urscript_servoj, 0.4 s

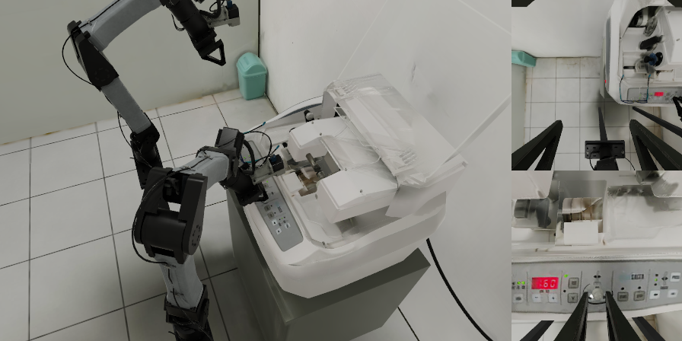R joints 55 94 59 -33 29 51, 271 -33 881, 59 -1 -81, -2 -100 0, 25. L joints 12 76 98 -85 6 11, 268 320 1103, 47 -1 -88, -1 -100 0, 92. Camera 39 -591 1704, 23 60 -77, 93 -35 0
servoj([0.9678, 1.6451, 1.0313, -0.5737, 0.5145, 0.8890]) # right
rq_move(187) # right
servoj([0.2124, 1.3207, 1.7060, -1.4766, 0.1056, 0.1945]) # left
rq_move(0) # left

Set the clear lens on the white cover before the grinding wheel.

servoj([0.9723, 1.6510, 1.0247, -0.5588, 0.5297, 0.8910]) # right
rq_move(199) # right
